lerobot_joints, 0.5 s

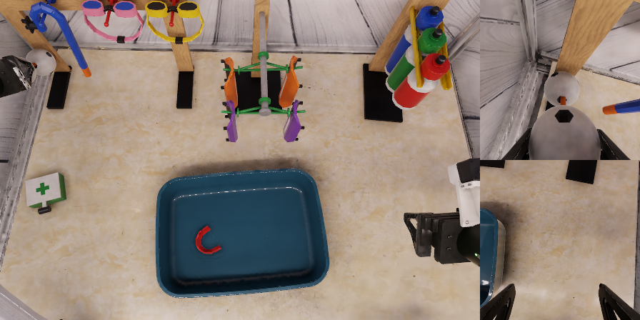R joints -11 61 64 -63 -9 -14, 252 -329 218, 52 6 -85, 10 -100 -1, 87. L joints 23 123 105 -24 16 -1, 561 493 163, 76 2 -65, 19 -96 19, 62. Camera 154 -4 754, 34 1 -94, 2 -100 0
{"right_j1.pos": -10.9, "right_j2.pos": 60.8, "right_j3.pos": 63.9, "right_j4.pos": -63.5, "right_j5.pos": -8.5, "right_j6.pos": -14.3, "right_grip.pos": 94, "left_j1.pos": 23.1, "left_j2.pos": 123.2, "left_j3.pos": 104.9, "left_j4.pos": -24.0, "left_j5.pos": 16.1, "left_j6.pos": -0.6, "left_grip.pos": 67}

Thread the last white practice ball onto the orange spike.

{"right_j1.pos": -10.9, "right_j2.pos": 60.8, "right_j3.pos": 63.9, "right_j4.pos": -63.5, "right_j5.pos": -8.5, "right_j6.pos": -14.3, "right_grip.pos": 94, "left_j1.pos": 22.4, "left_j2.pos": 127.1, "left_j3.pos": 107.7, "left_j4.pos": -22.5, "left_j5.pos": 15.5, "left_j6.pos": -1.1, "left_grip.pos": 51}
